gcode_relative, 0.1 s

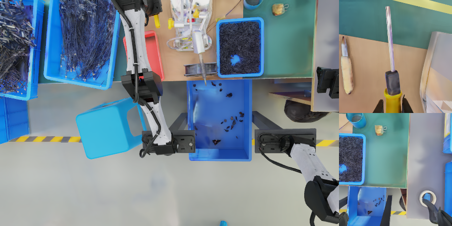R 270 -270 323, 47 0 -88, 2 -100 1, 92. L 533 259 68, 18 -12 -98, 15 -98 15, 17. Camera 257 61 1032, -12 16 -98, -4 -99 -16

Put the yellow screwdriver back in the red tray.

T2 G91 G1 X0.0 Y0.1 Z0.6 A0.0 B0.0 C0.0 S0.0
